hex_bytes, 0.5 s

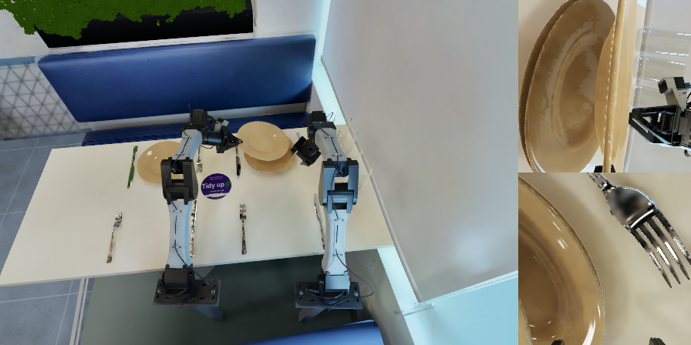R 141 909 668, -32 92 22, 73 38 -56, 50. L -97 875 731, 89 42 18, 40 -91 11, 3. Camera 972, -2 83 55, 100 2 0

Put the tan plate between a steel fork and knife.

8017FB7F57FE7FE8017497AB7DB7838088657E4FFF
